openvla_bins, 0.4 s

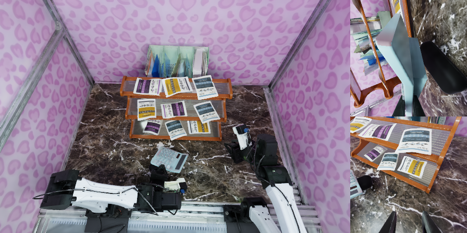R 235 116 832, -44 -28 85, 88 -32 36, 34. L -56 223 838, 14 -48 86, -17 85 50, 9. Camera 973, -1 -53 -85

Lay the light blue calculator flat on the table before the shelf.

128 128 128 128 128 128 97 159 139 138 133 136 139 0
